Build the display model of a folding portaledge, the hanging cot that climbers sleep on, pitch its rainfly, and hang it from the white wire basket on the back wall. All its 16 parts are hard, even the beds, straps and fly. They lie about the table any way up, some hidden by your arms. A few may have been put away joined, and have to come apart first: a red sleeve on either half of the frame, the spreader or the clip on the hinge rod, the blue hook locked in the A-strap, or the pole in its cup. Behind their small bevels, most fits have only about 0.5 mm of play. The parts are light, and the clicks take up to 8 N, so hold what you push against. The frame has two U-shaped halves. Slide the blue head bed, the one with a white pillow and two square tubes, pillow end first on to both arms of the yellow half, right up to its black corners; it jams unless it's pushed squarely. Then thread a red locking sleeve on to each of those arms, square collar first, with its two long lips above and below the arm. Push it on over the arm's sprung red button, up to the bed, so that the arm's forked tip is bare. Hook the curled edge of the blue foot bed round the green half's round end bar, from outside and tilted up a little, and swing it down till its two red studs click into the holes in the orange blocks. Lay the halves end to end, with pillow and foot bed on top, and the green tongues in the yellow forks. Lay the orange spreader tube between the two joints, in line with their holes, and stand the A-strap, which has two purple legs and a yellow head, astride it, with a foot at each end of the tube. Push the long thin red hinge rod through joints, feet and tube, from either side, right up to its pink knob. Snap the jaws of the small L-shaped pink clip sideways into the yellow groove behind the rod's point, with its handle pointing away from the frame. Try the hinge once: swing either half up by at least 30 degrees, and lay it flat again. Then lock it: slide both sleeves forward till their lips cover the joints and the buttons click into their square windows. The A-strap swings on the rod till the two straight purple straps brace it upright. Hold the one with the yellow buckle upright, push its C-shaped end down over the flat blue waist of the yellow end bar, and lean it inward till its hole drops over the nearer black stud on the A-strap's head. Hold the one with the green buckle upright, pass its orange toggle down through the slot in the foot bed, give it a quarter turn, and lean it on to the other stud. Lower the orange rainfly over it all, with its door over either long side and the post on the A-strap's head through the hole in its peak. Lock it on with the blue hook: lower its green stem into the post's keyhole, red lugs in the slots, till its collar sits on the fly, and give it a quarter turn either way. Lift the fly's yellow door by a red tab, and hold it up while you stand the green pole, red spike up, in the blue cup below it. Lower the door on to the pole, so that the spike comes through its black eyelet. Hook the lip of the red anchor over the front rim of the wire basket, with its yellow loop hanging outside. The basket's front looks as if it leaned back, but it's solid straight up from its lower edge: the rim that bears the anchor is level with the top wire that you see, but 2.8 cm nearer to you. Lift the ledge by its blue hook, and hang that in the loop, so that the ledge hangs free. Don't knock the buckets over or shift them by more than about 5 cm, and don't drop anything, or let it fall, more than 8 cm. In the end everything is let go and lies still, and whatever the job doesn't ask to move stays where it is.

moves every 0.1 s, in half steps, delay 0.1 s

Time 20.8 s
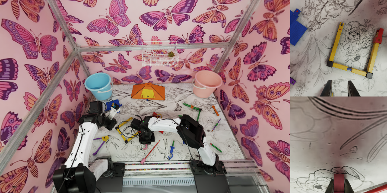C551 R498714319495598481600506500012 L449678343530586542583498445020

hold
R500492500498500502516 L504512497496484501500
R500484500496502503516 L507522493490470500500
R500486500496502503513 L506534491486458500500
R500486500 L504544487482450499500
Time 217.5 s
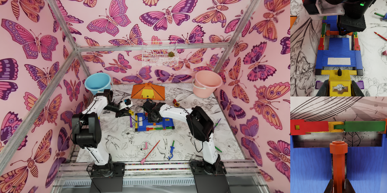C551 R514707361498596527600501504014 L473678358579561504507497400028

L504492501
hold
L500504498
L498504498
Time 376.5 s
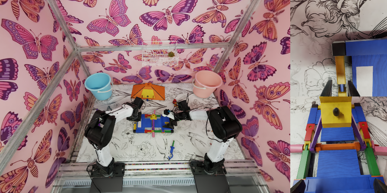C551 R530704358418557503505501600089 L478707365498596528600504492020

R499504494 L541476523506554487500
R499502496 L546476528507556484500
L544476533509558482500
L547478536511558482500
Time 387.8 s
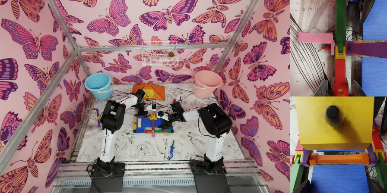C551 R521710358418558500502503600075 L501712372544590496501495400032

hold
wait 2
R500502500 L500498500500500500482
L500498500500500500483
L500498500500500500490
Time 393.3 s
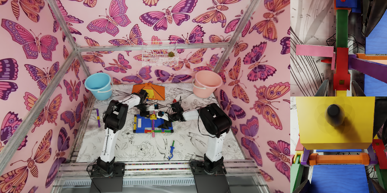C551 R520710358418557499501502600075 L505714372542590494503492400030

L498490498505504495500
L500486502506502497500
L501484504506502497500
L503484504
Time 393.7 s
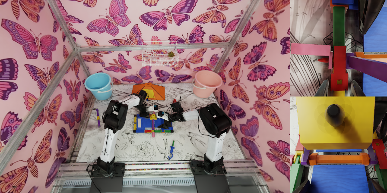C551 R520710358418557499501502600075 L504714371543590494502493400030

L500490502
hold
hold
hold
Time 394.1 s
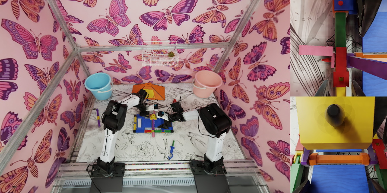C551 R520710358418557499501502600075 L504712372544590496501495400030

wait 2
L500502500500498500484
L500502500500500500484
L500500500500500500492
hold
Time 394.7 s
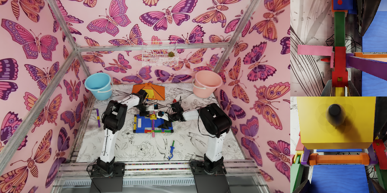C551 R520710358418557499501502600075 L504713372544590496501495400019

hold
hold
L500500500500500502506
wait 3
R502500502500502500490 L504500497
R503500504 L507500495
R502500502 L515498491498502498500
R500500498 L521496490497504496500
L523496492497504494500
R499500496 L529494493499504494500
L529494493499504494500
L527494493499504494500
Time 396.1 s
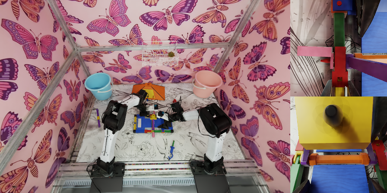C551 R520710358418557499501503600075 L505712372544590496501495400019

R502500500 L521494494497502494500
R502500502 L517496495
R504502501 L512496498498500498500
R504502501 L506498499
R504500501 L500498502498498500500
hold
L498500502
L498500502500498502500
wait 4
L500500502500500500514
L500500502500500500510
L500500500500500500505
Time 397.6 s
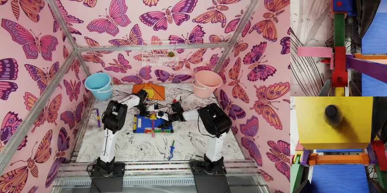C551 R520710358418557499501503600075 L505712372544590496501495400027

hold
L496482501
L492466501
L484442503
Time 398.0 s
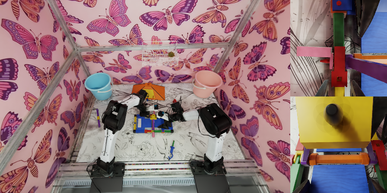C551 R521710358418557499501503600075 L505712371544590495501494400029

L478424504
L478394504
L482372499
L486372466502504500500
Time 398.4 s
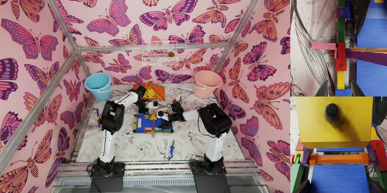C551 R521710358418557499501503600075 L503701373544590497502495400029

L486384431502504500500
L480430400500504502500
L479472394
L485508395499502504500
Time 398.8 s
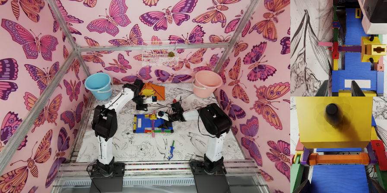C551 R521710358418557499501503600075 L500681365546589501502500400029

L493518436
L494518446
L494514446508498501500
L491518424508500501500
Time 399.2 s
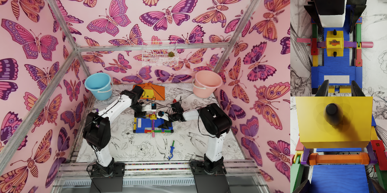C551 R521710358418557499501503600075 L498683352544590499501499400029

L498510445508500499500
L502530467509498496500
L502560479508498499500
L499582474
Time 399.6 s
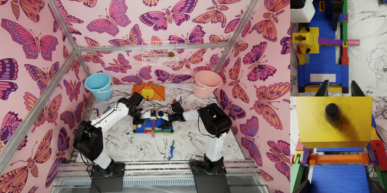C551 R521710358418557499501503600075 L496685342544590502501501400029

L503558483
L509544503508500497500
L513536514511498494500
L510542510507500495500
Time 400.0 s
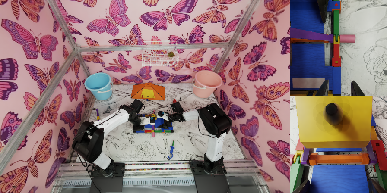C551 R521710358418557499501503600075 L495695338543590501501501400029

L507544507
L507540505
L507540505
L504540501
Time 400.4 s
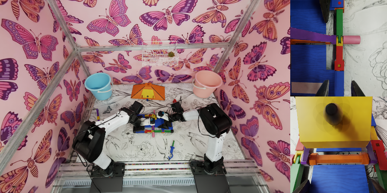C551 R521710358418557499501503600075 L496699338544590504502503400029

L502540500
L502538500
L502538500
L502532498
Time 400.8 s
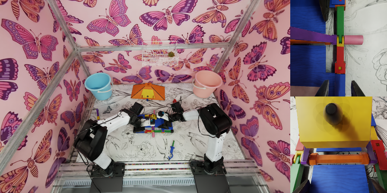C551 R521710358418557499501503600075 L496702339544589504502504400029

L501528496
L501524496
L499522496
L499522494
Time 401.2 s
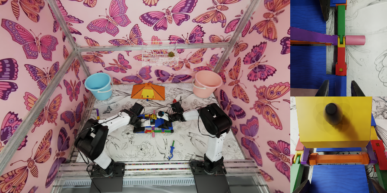C551 R521710358418557499501503600075 L496703339545589505502504400029

L499522494
L499518494
L499510496
hold
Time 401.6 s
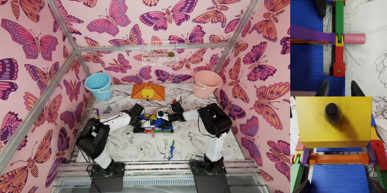C551 R521710358418557499501503600075 L496705338544590503502503400029

hold
hold
hold
L508510501
L512518500
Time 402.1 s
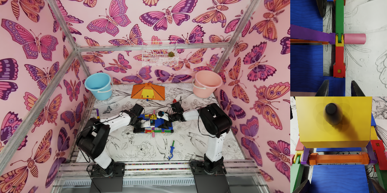C551 R521710358418557499501503600075 L496706339544590503502503400029

L516524501
L516524499
L514516501
L511514504
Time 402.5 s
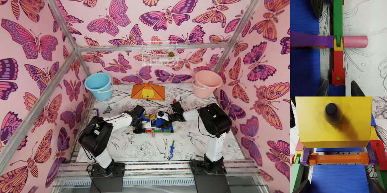C551 R521710358418557499501503600075 L498709338544590502500503400029

L511514504
L511516502
L510516500
L506510501
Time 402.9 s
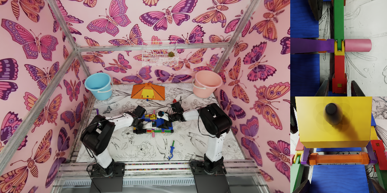C551 R521710358418557499501503600075 L499711339544590503500503400029

L505506503
L502504502
hold
hold
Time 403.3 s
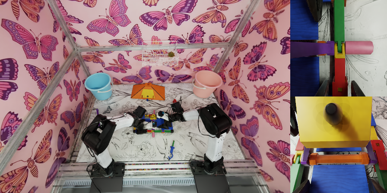C551 R521710358418557499501503600075 L500712339545589503500503400029

hold
L500502500500498502485
L500502500500498502485
L498502500500498502492
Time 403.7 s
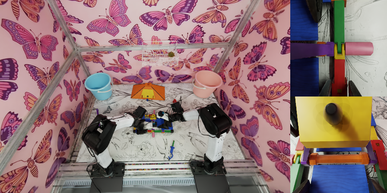C551 R521710358418557499501503600075 L500712339545589503501503400021

hold
hold
hold
L498502500500500502506
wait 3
R500502500 L500500500
R502502500 L502500500
R500502498 L510498498500502498500
L518496499501502496500
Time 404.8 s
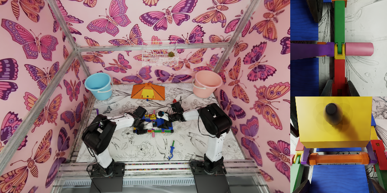C551 R521710358418557499501503600075 L500712339545589503501503400019

R499502496 L526494497
R499502496 L534494498501504496500
R499502496 L540494499499504494500
R497502494 L543492500499504494500
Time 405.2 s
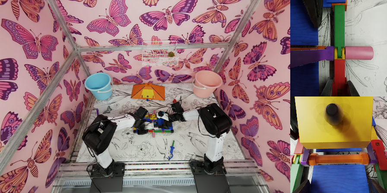C551 R521710358418557500501503600075 L502712339544590504502504400019

R497502496 L536492500499504494500
R497502496 L535492500499502494500
R497502496 L533492500499502492500
R497502496 L531492501499504492500
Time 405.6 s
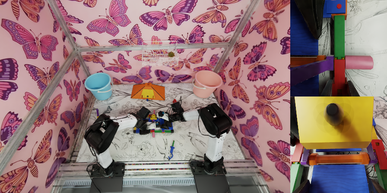C551 R521710358418557500501502600075 L506712338544590504502504400019

L527492501499504492500
L523492502499504492500
L518494501499504494500
R500502500 L516494501499504494500
